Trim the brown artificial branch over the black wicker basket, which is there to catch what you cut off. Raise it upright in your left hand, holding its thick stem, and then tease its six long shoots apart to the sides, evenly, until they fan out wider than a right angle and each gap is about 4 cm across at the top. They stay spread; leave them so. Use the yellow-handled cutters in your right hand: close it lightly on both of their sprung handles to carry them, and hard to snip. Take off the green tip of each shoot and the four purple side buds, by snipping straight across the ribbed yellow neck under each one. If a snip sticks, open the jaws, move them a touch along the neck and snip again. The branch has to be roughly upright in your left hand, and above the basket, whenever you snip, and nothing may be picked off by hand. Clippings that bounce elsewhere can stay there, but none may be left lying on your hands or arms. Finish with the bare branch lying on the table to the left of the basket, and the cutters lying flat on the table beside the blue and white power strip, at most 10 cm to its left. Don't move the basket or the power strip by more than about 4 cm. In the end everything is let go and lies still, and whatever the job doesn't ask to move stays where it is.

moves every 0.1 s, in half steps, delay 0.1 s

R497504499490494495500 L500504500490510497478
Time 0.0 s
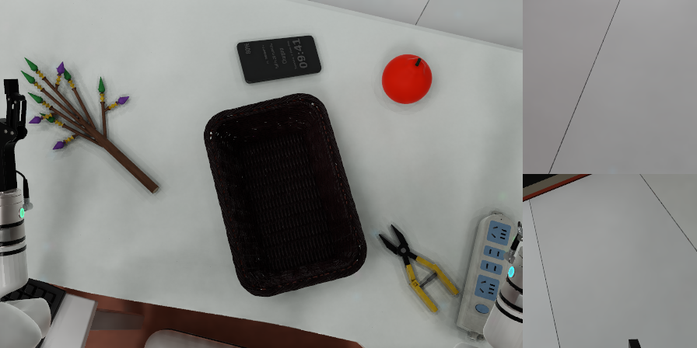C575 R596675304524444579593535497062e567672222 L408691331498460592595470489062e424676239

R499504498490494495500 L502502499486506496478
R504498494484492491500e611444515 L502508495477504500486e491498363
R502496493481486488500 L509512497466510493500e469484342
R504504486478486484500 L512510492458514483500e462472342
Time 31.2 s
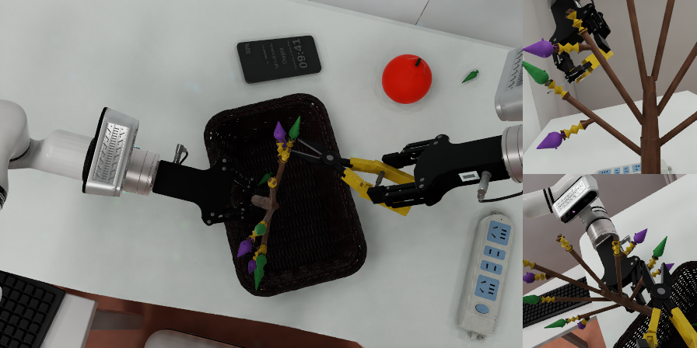C575 R531671293426567500541544580049e560591260 L500698291596518480477520405015e412666259

R486500507497502499500
R487500505
R487500505
R489502506
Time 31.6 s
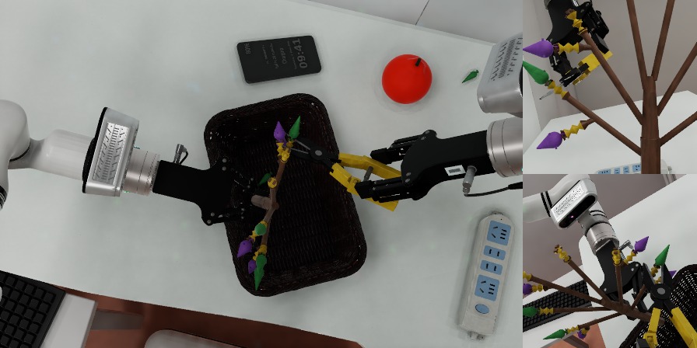C575 R528671294426568500542545579049e558590260 L500698291596518480477520405015e412666259

R489502506
R492500503
R496500501
hold
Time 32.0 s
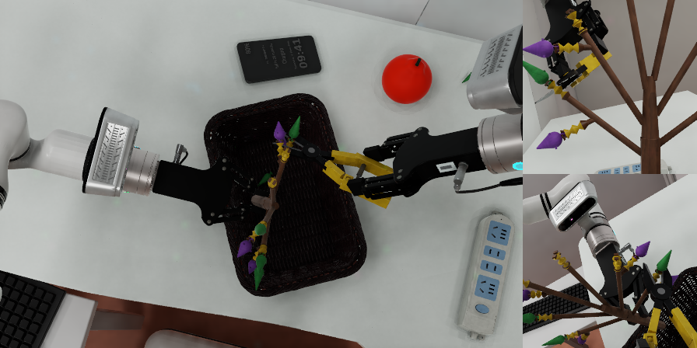C575 R527671295426568500542545579049e557590261 L500698291596518480477520405015e412666259

hold
hold
R500500500500500500460
R500500500500500500460
R500500500500500500462
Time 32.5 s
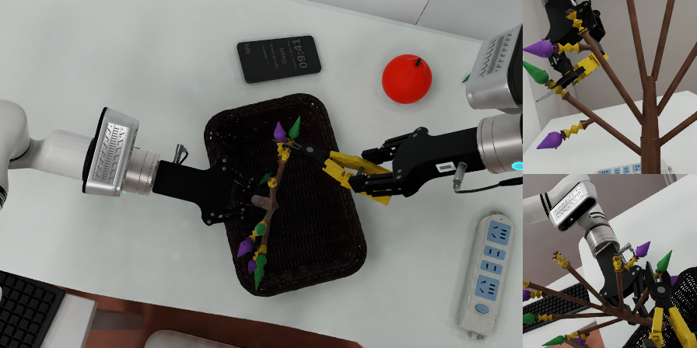C575 R527671295427568500542545579031e557590261 L500698291596518480477520405015e412666259

R500500500500500500470
R500500500500500500470
R500500500500500500470
hold
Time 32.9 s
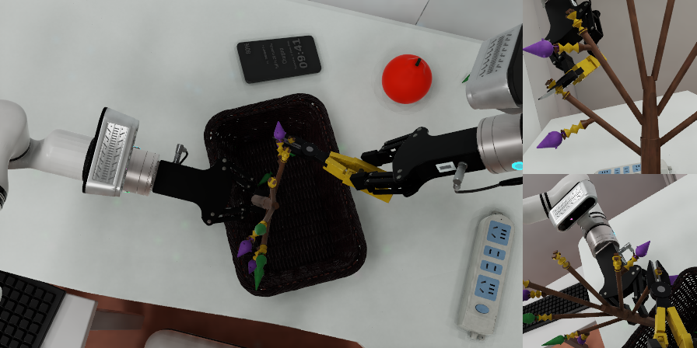C575 R527671295427568500542545579031e557590261 L500698291596518480477520405015e412666259

hold
hold
hold
R502500499500500500516
R506498498500500500516
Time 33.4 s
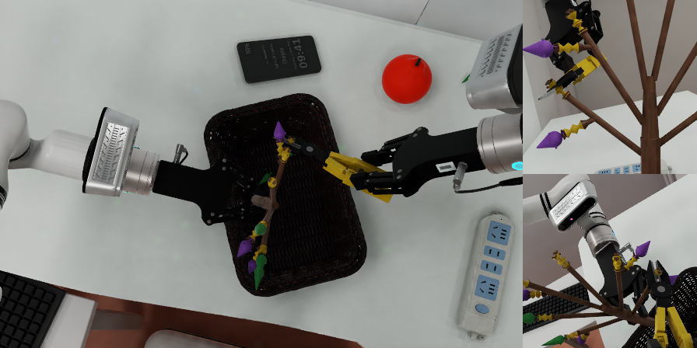C575 R527671295427568500542545579032e557591261 L500698291596518480477520405015e412666259

R526500502503500497514 L500500506496496499490
R544502506509498495500 L501500515490494501490
R539484503516496490500 L503498528482488502490
R522464497519496489500 L506496536477486501490
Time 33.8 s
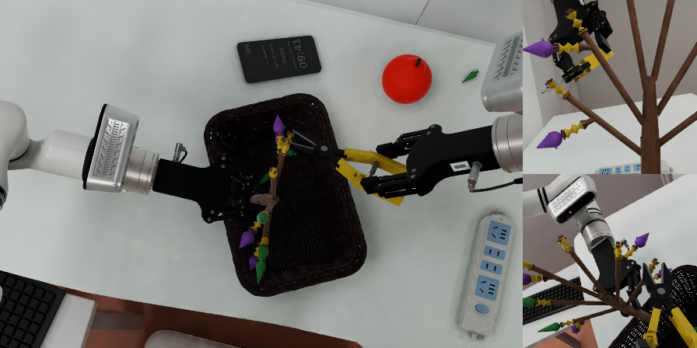C575 R533671295429570503542539582049e558588259 L501698294597517483480512403015e412666259

R508444504522494490500 L507498538477484501490
R503442509522494490500 L509498537477484501490
R500438517524492490500 L509496537477486501490
R498434520525492492500 L507496538475486502490
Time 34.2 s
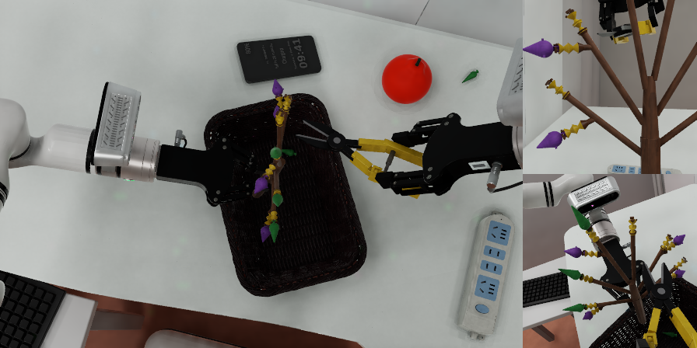C575 R533660297434574511540523589049e555578254 L502698301598517490491494401015e413666260

R496436525523492494500 L505496534480486503490
R493448523517494494500 L503498528484488501490
R492458520513496495500 L503500522488492502490
R496470514509498497500 L504500518492494501490
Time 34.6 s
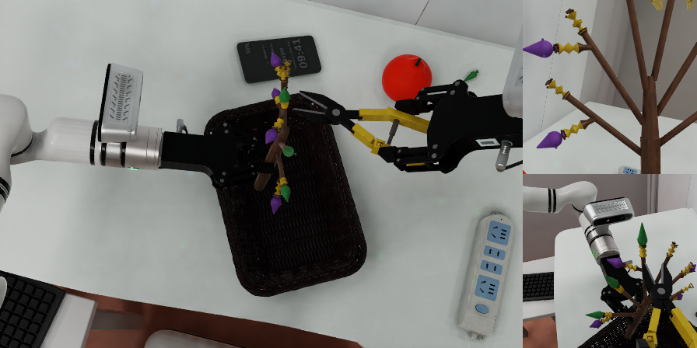C575 R532649301436575517536509593049e552572250 L503698307598518496499481402015e413666261

R491486511508500497500 L501498510
R484496510506500500500 L499498504
R481500507504500501500 L501496502
R485502505504500499500 L501496502
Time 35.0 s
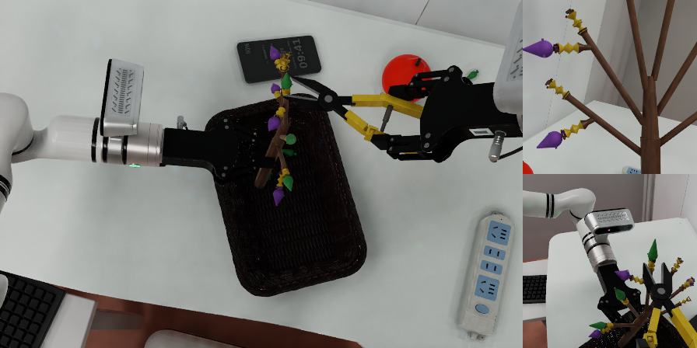C575 R529648303436574521536505593049e549570248 L503698307598518497500480402015e413666261

R487502505
R487500505504500499500
R486500503
R486500503504500499500
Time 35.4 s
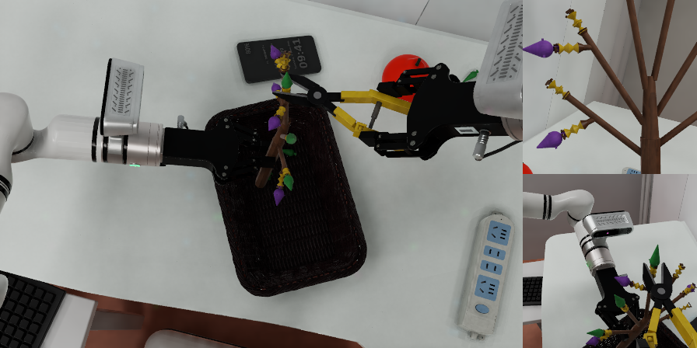C575 R527648304437574522536503593049e547570248 L503698308598518497500480402015e413666261

R492502503
hold
hold
hold
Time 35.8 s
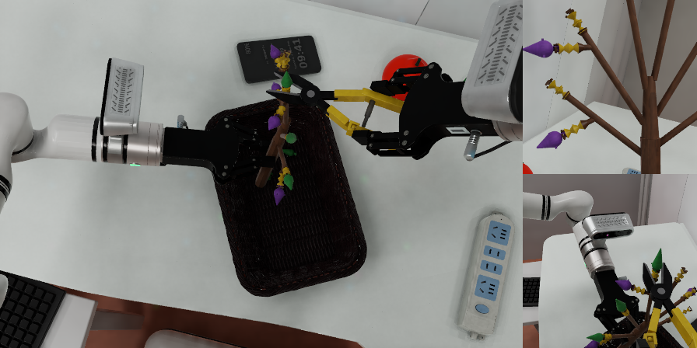C575 R526648304437574523536502593049e546569247 L503698308598517497501480402015e413666261

hold
R500500500500500500460
R500500500500500500460
R500500500500500500462
R500500500500500500471
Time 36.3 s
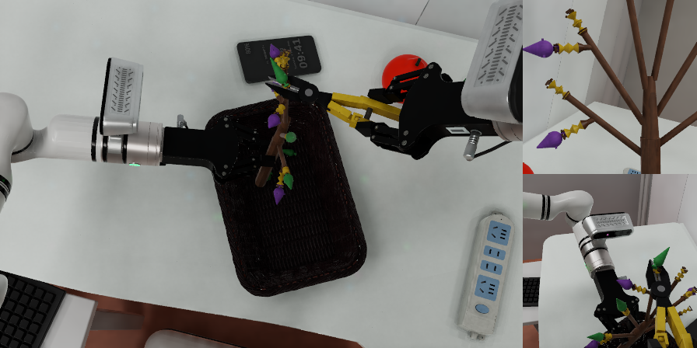C575 R526648304437574523536502593030e546569247 L503698308598517497501480402015e413666261

R500500500500500500471
R500500500500500500471
hold
hold
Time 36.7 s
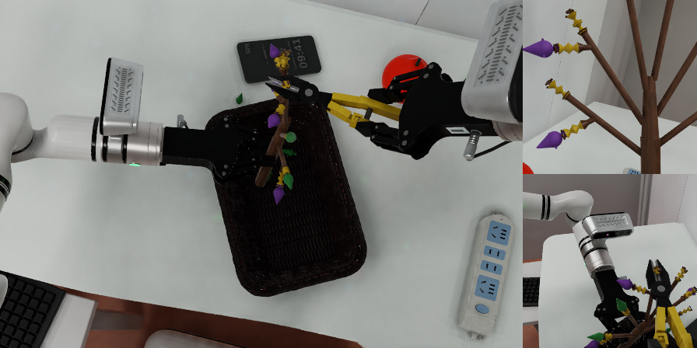C575 R526648304437574523536502593030e546569247 L503698308598517497501480402015e413666261

hold
hold
hold
R502500499500500500517
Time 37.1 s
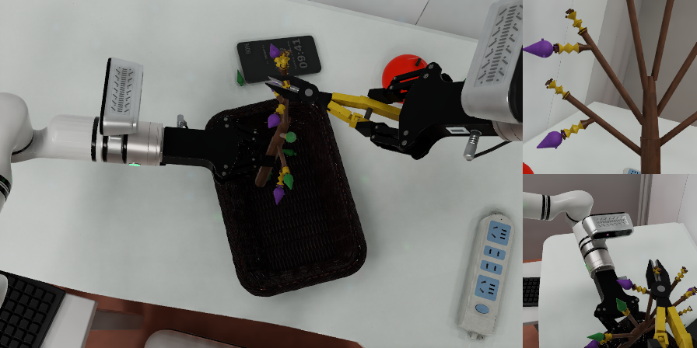C575 R526648304437574523536502593030e546569247 L503698308598517497501480402015e413666261

R506500498500500500517
R526502491507498502514
R546504486514496504500
R550528481518496504500
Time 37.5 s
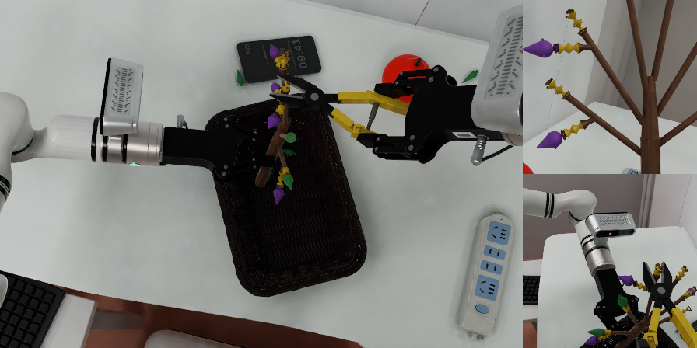C575 R529648303435572525533497594049e549569247 L503698308598517497501480402015e413666261

R540550476523496505500
R531554474520498508500
R514548478520496508500
R502544480519496506500
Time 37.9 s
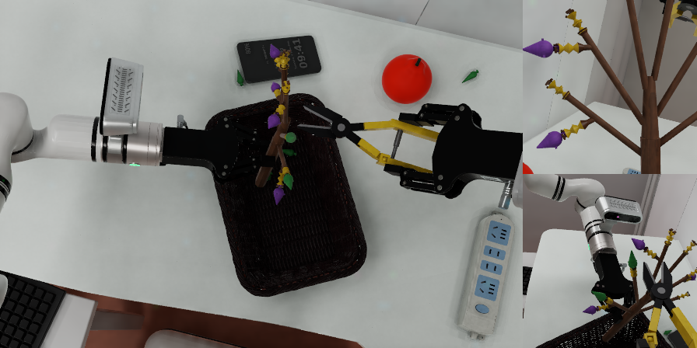C575 R535658298431565533527481594049e558571247 L503698308598517497501480402015e413666261

R496538482516498505500
R501526489512500504500
R491510499506500504500
R485502505
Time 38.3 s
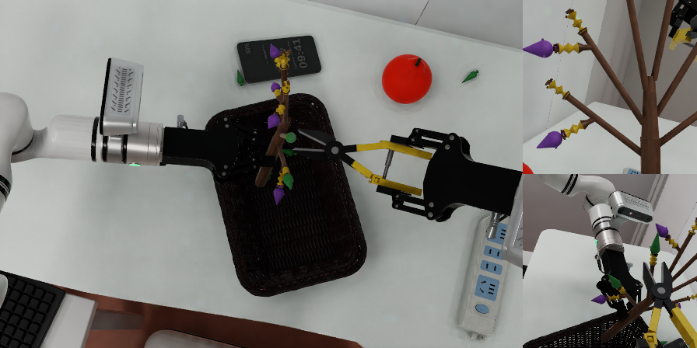C575 R533664295429560537526473593049e562573249 L503698308598517497501480402015e413666261

R483498506503500501500
R485498505
R487498505502500499500
R487500505503500501500
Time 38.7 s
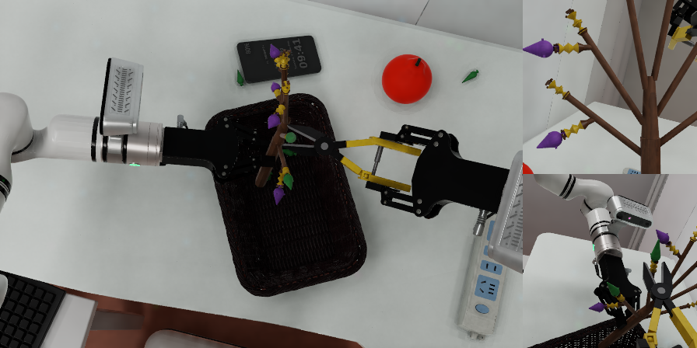C575 R530664296429559538526472592049e561573249 L503698308598517497501480402015e413666261

R486498503503498501500
R489500504
R492500503
hold
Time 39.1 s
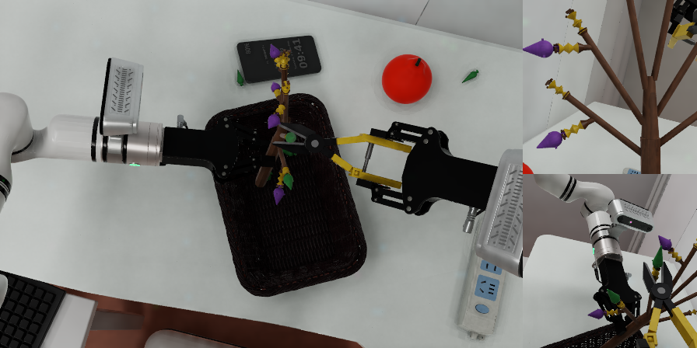C575 R528663297428558538525471592049e560573249 L503698308598517497501480402015e413666261

hold
hold
hold
R500500500502500499460
R500500500502500499460
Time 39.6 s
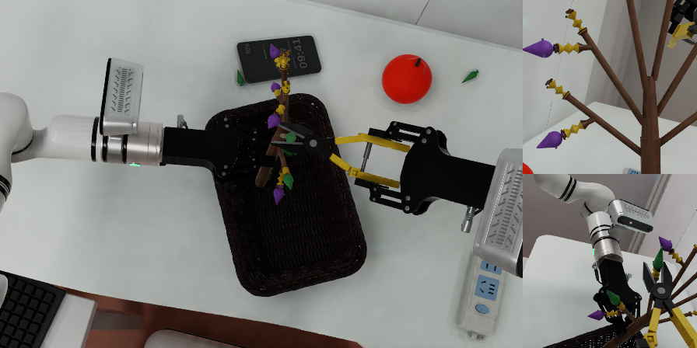C575 R528664297428558538525471592034e560573249 L503698308598517497501480402015e413666261

R500500500500500500462
R500498500500500500471
R501498502500500500471
R500500500500500500471
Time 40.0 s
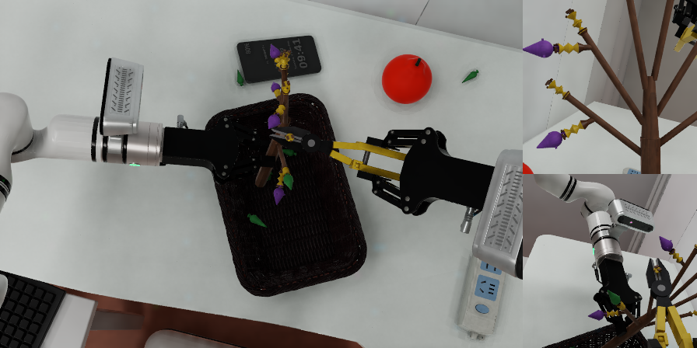C575 R528664297428558538525471592030e560573249 L503698308598517497501480402015e413666261

hold
hold
hold
hold
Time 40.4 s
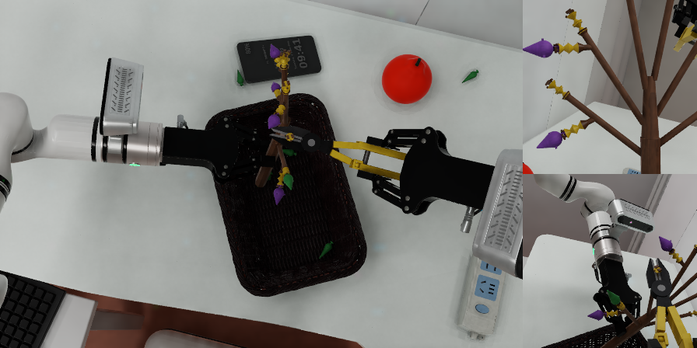C575 R528663297428558538525471592030e560573249 L503698308598517497501480402015e413666261

hold
R504500499500500500517
R506500498500500500517
R526506495507502502513
R545512491513502502500
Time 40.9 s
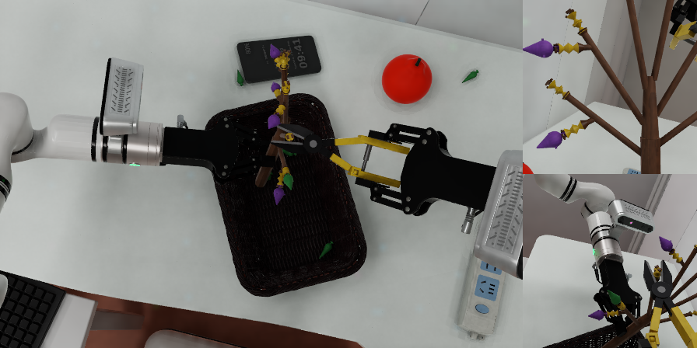C575 R529664296428557539525468592048e563575249 L503698308598517497501480402015e413666261

R545534484518504502500
R531552481525504504500
R520560478525508504500
R512560479523508505500
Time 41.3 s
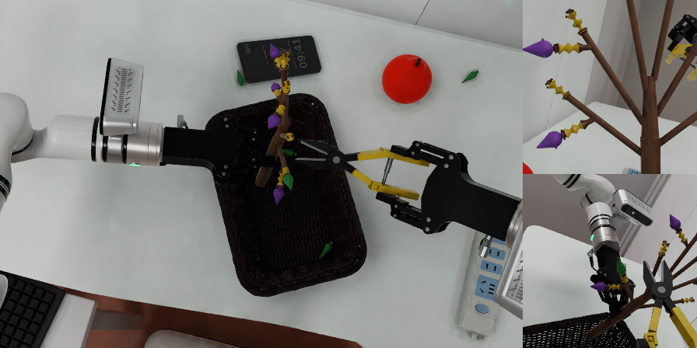C575 R536672293428548550526452584048e574584251 L503698308598517497501480402015e413666261

R495554480521506505500
R489548481516506505500
R486538484512504504500
R483518493508502504500
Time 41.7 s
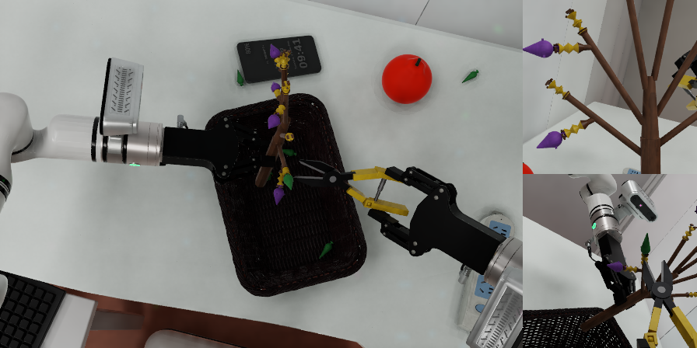C575 R534681290428538558529441575048e582597252 L503698308598517497501480402015e413666261

R478504499
R479496501
R482496502
R484496503502500499500
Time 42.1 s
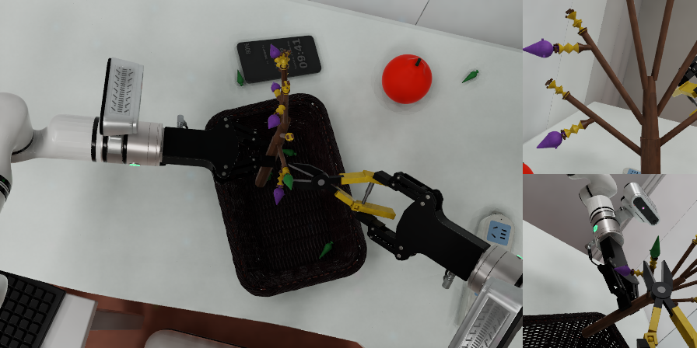C575 R530681291428537559531440574048e583600253 L503698308598517497501480402015e413666261

R484496503
R485498501503500501500
R485498501
R491500499
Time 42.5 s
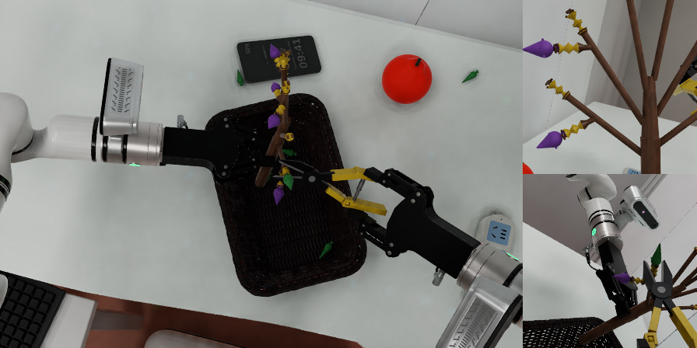C575 R528680291428535560531439573048e582600254 L503698308598517497501480402015e413666261

R496500499
hold
hold
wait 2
R498500501500500500460
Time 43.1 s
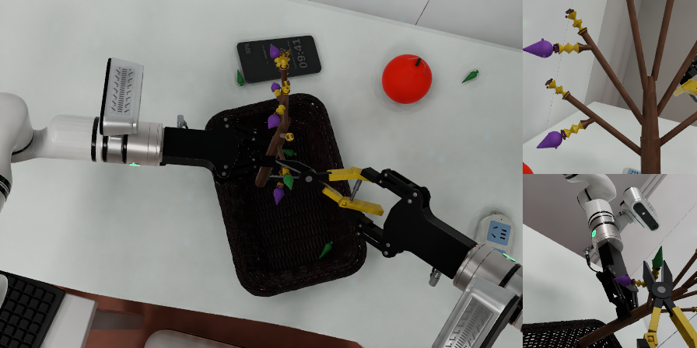C575 R527680291428535560531439573043e582600254 L503698308598517497501480402015e413666261

R500500500500500500460
R500500500500500500463
R500500500500500500471
R500500500500500500471
